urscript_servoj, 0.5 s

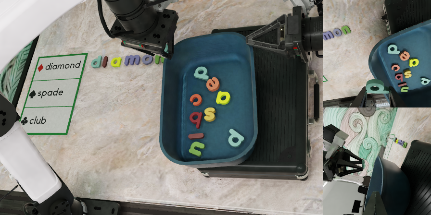R joints 15 115 42 65 -75 68, 320 -48 132, -1 100 -4, 24 -3 -97, 0. L joints -37 106 100 -84 -2 -21, 278 105 177, 1 2 -100, -26 -96 -3, 31. Camera -121 -205 779, 40 40 -83, 17 -92 -36
servoj([0.2598, 2.0156, 0.7350, 1.1371, -1.3123, 1.1935]) # right
rq_move(255) # right
servoj([-0.6406, 1.8446, 1.7498, -1.4711, -0.0287, -0.3695]) # left
rq_move(171) # left

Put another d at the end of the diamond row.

servoj([-0.5268, 1.9597, 1.9129, -1.5120, -0.0180, -0.7013]) # left
rq_move(181) # left
